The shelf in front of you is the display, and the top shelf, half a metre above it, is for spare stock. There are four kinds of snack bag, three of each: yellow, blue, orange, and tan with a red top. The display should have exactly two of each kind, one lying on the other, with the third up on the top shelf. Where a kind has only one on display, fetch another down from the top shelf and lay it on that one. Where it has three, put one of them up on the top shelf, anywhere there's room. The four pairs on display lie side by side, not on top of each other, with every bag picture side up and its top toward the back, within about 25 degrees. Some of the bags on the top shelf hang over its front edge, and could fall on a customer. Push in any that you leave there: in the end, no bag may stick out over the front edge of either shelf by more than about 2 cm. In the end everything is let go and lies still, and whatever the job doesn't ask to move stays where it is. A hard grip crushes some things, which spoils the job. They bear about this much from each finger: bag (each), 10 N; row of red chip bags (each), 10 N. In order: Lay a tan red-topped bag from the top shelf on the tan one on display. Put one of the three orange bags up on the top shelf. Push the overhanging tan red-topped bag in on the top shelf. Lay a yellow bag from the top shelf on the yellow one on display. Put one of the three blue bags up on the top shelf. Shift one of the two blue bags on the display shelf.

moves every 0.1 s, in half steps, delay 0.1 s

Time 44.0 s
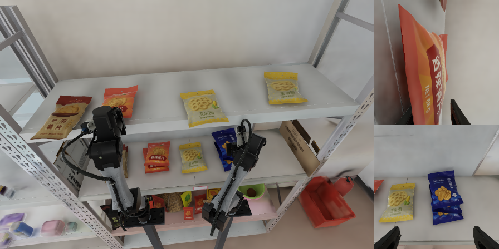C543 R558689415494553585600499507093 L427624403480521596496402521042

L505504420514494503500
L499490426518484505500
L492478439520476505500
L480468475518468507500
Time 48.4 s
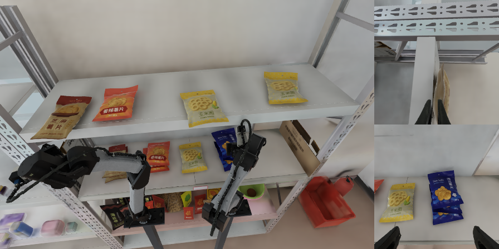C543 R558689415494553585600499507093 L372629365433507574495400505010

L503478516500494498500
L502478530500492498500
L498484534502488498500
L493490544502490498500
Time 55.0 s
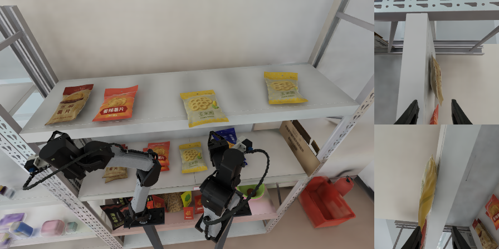C543 R521632377483503598516599500040 L381626374436504577497400502044

R503478518497502520500
R505482518497502518500
R505484516497502518500
R505484514497502518500
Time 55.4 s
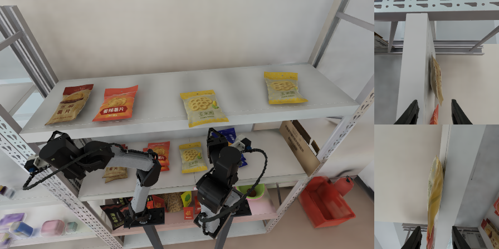C543 R519628378484500599508600501040 L381626374436504577497400502044

R507484514497502516500
R509490517497500512500
R511496515495500510500
R511498515496500508500
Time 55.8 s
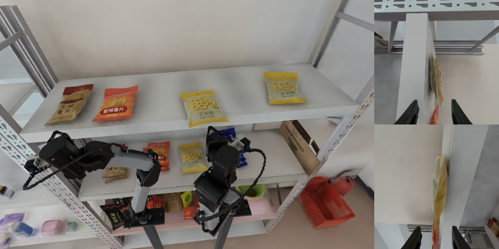C543 R518626378484498599504600502040 L381626374436504577497400502044

R511496513
R511498515
R513498515
R511498513
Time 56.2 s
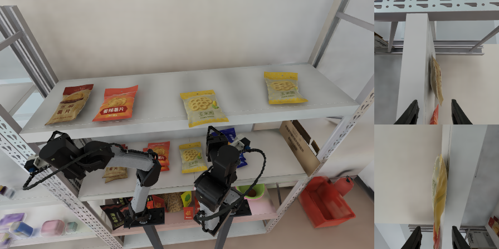C543 R518626378484499599502600502040 L381626374436504577497400502044

R509498511
R506498506
hold
hold
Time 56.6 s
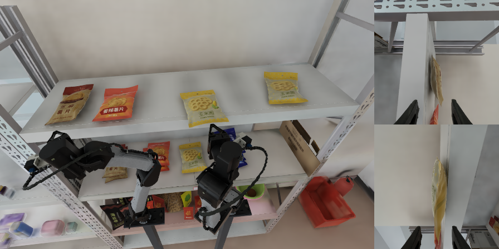C543 R520626380484500599500600500040 L381626374436504577497400502044

R498500496
R498500496
R498500496
R496500496
R496500496
R496500496
R496500498
R496500498
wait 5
R498500496
hold
hold
hold
hold
R497502524500506500500
R493506548500510500500
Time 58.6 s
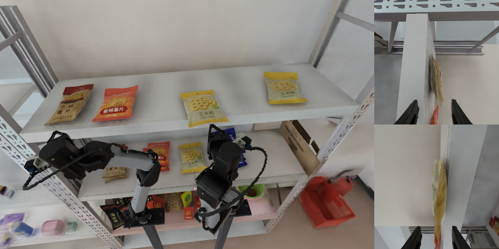C543 R520626380485500599500600500040 L381626374436504577497400502044

R490506564500508498500
R483502555
R478496537504492496500
R474494528504488494500
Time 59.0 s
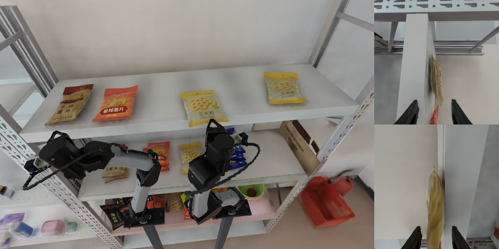C543 R521628390494501600498600498040 L381626374436504577497400502044

R475494522504488494500
R479494523502488496500
R485496519500488498500
R487498513500490498500
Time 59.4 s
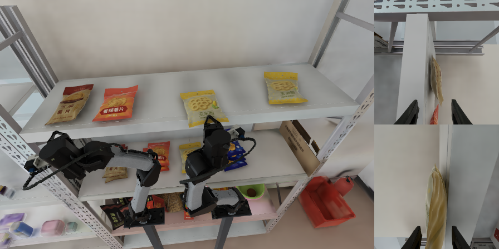C543 R518628394491500600500600500040 L381626374436504577497400502044

R489498513500490498500
R493498516500488498500
R495498518500488498500
R493500516500488498500
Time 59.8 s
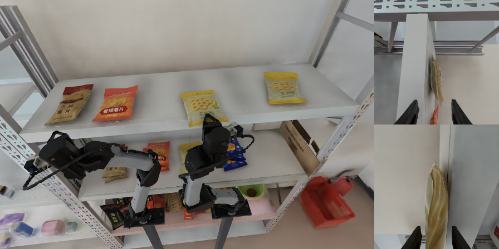C543 R517628397487500599500600500040 L381626374436504577497400502044

R491498509500490498495
R492498503500492498495
R494498500500494498494
R498500500500498498494
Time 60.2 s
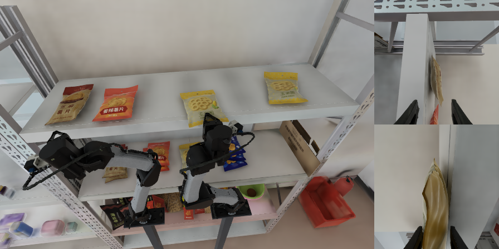C543 R517628398484501599499600499035 L381626374436504577497400502044

R500500500500498498494
hold
hold
hold
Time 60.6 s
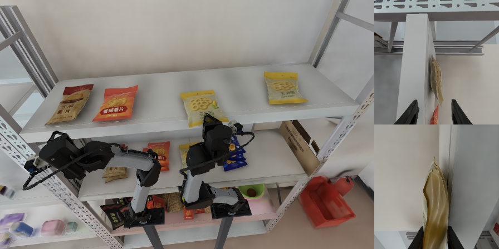C543 R517628398483501599500600499029 L381626374436504577497400502044

hold
hold
hold
hold
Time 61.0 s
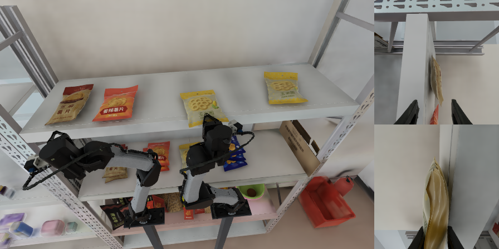C543 R517628398483501599501600500029 L381626374436504577497400502044

hold
R502500502500500500506
R502500502500500500506
hold
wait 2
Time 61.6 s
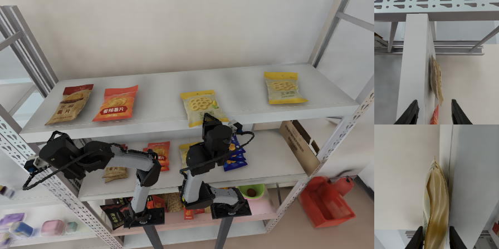C543 R516628398483500598501600500034 L381626374436504577497400502044

hold
R502498500500502500491
R500498500500502500491
R502500500500502500495
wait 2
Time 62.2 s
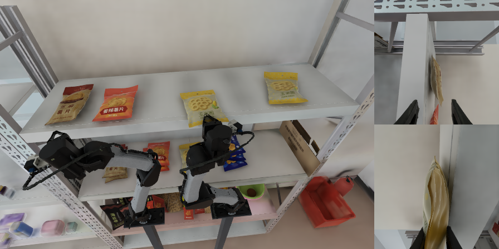C543 R516628398483500598501600500026 L381626374436504577497400502044

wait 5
R502500500500500502505
R502500500500500502505
hold
hold
hold
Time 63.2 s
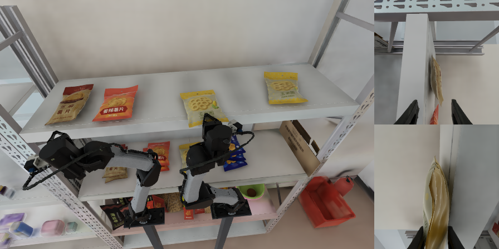C543 R516628398483500598501600500030 L381626374436504577497400502044

hold
R498500500500500500493
R498500500500500500493
hold
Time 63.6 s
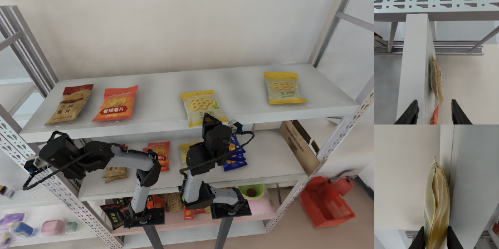C543 R516627398483500598501600500026 L381626374436504577497400502044

hold
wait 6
R500500500500500500505
R500500500500500500505
hold
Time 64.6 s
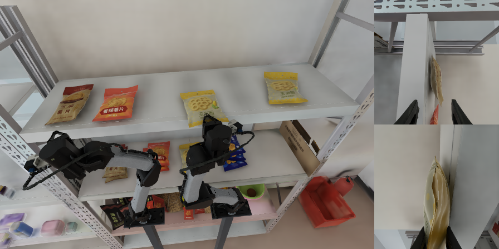C543 R516627398483500598501600500026 L381626374436504577497400502044

hold
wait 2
R500500500500500500493
R500500500500500500493
R500500500500500502495
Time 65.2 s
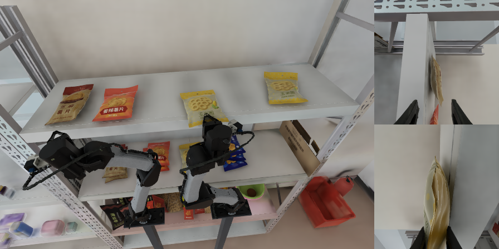C543 R516627398483500598501600500024 L381626374436504577497400502044

hold
hold
hold
hold
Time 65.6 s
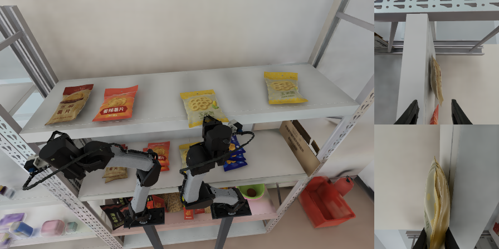C543 R516627398483500598500600500021 L381626374436504577497400502044

hold
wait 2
R498500500500500498506
R498500500500500498506
hold
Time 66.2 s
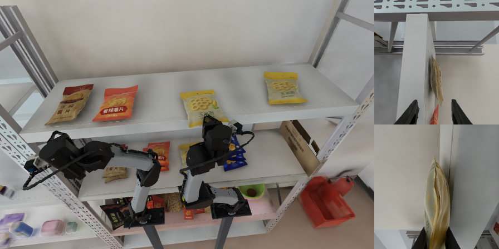C543 R516627398483500598500600500025 L381626374436504577497400502044

hold
hold
hold
R502502500500500500492
R502502500500500500492
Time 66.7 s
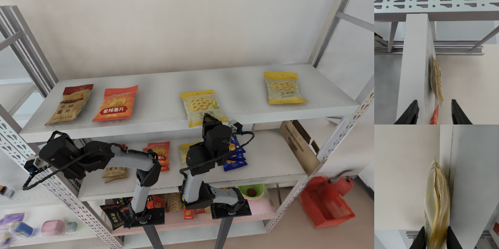C543 R516627398483500598500600500026 L381626374436504577497400502044

R500500500500500500495
hold
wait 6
R504494492504502498500
R507488486508506499500
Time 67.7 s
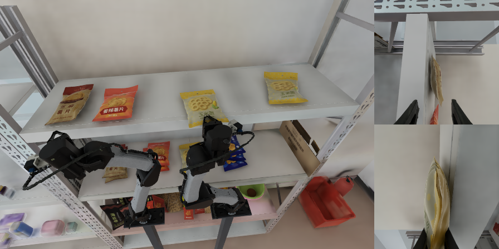C543 R516628398483500598500600500021 L381626374436504577497400502044

R507478480516510499500
R506466474520512501500
R504454470528512502500
R504444466532510502500
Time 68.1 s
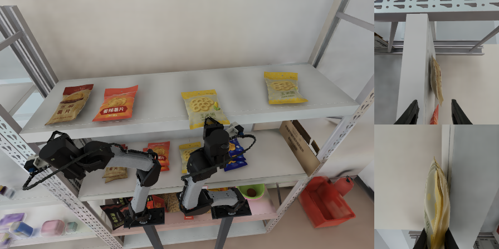C543 R517627396484496599498600504021 L381626374436504577497400502044

R504452474526510500500
R505460484520508499500
R504468492514508499500
R504478494510506499500
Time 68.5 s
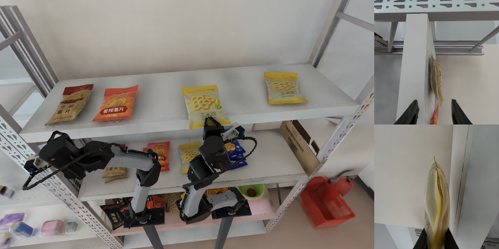C543 R518623393486487598497599513021 L381626374436504577497400502044

R500482492508506499500
R500484492508506499500
R498488494506504498500
R496492494
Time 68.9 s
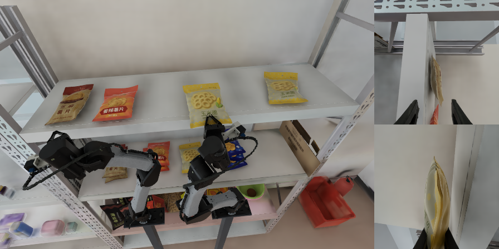C543 R518621393488484598498599516021 L381626374436504577497400502044

R496496496
hold
hold
hold
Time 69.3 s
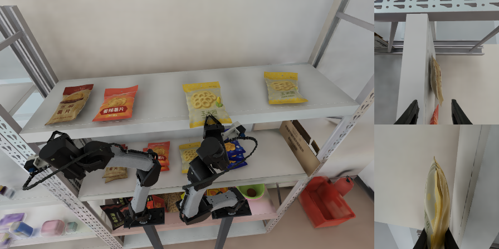C543 R518621392488483598498598517021 L381626374436504577497400502044

hold
R516502475502502502500
R531502448506502502500
R535504452506504502500
R549512453504512504500
R555520451504520504500
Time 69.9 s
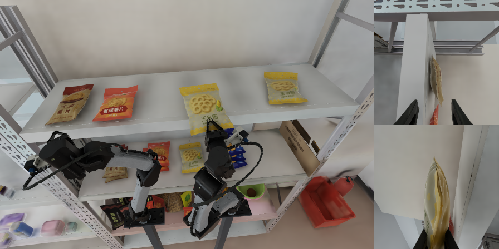C543 R518619384481479596497598521021 L381626374436504577497400502044

R550522439504516502500
R543526429504516498500
R541528426502518496500
R541534426502518498500
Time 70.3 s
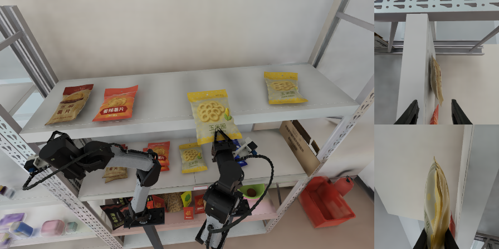C543 R524622372486475596494597525021 L381626374436504577497400502044

R533530448498514498500
R533538452498512498500
R533540450496510498500
R536548438496508496500
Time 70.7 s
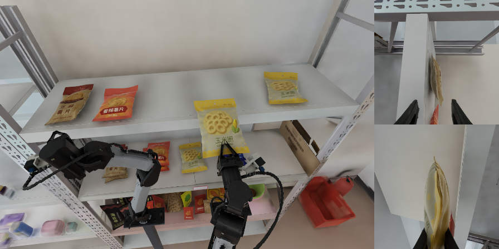C543 R529625361490472595495596528021 L381626374436504577497400502044

R527540452496508496500
R527548458494508496500
R528558462492506496500
R531570458490504495500
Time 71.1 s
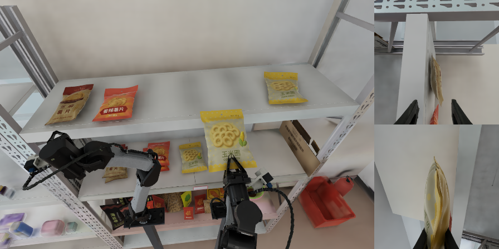C543 R533631351492471595496596529021 L381626374436504577497400502044

R524558467490502495500
R525566482486502495500
R526576496482502495500
R530590496480500495500
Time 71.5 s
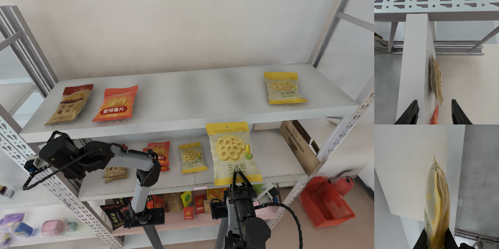C543 R538640344493473596495596526021 L381626374436504577497400502044

R522572497484500495500
R519566515482498495500
R520566537480496495500
R523576556476494495500
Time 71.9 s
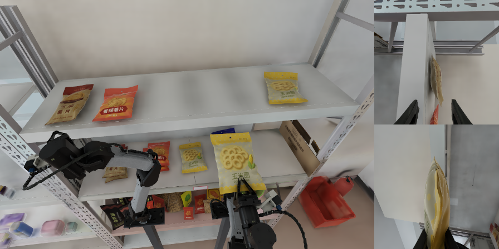C543 R543651344493481598495598519020 L381626374436504577497400502044

R515556541482494495500
R511536545488494493500
R508526559490494493500
R509528575491492491500
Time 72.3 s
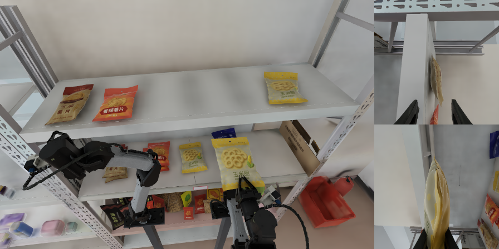C543 R546662352490493599494600506020 L381626374436504577497400502044

R506516561495494492500
R504502558500494492500
R502494562506494494500
R501498578504492494500
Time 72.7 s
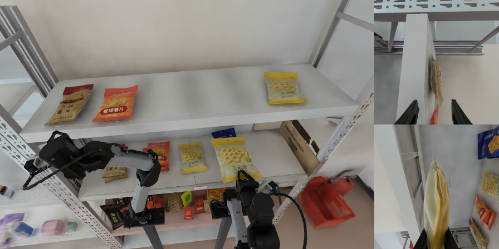C543 R548668362488503599496600496020 L381626374436504577497400502044

R500496562504492494500
R498492562506492494500
R496490568510494497500
R495504586506494496500
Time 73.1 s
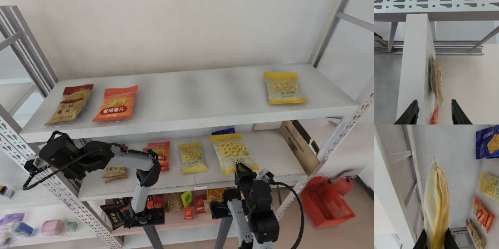C543 R549672375485507599497600492020 L381626374436504577497400502044

R494498564508494497500
R492494560510494497500
R490496565512496497500
R487510579510496497500
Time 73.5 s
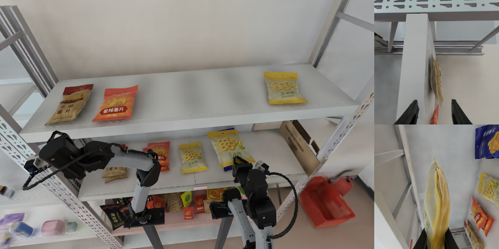C543 R548676386482510598498599489020 L381626374436504577497400502044

R488506561508496499500
R484500559512496499500
R482500563512498501500
R477516577510498499500
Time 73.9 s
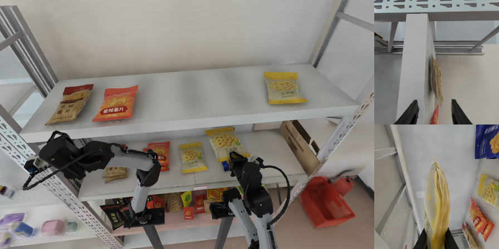C543 R547681396480511597499599489020 L381626374436504577497400502044

R480510561508498499500
R474508559508500500500
R474510563510504503500
R465526574506502500500
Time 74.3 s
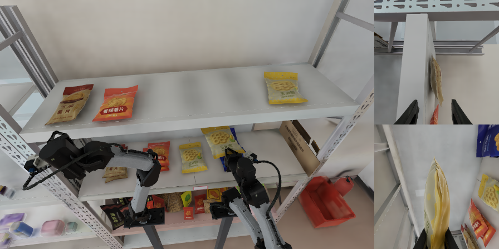C543 R543686405479510597500599489020 L381626374436504577497400502044

R468522558
R473518554506506502500
R467516554510506505500
R456530559508504504500
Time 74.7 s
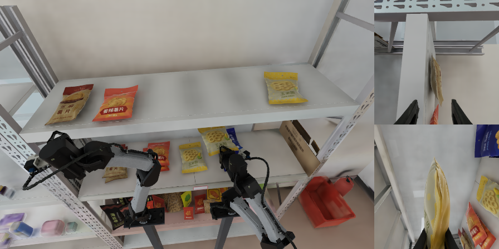C543 R538693414479512597502599488020 L381626374436504577497400502044

R467522548506504504500
R469520542508506506500
R461518540511506509500
R453530541508504506500
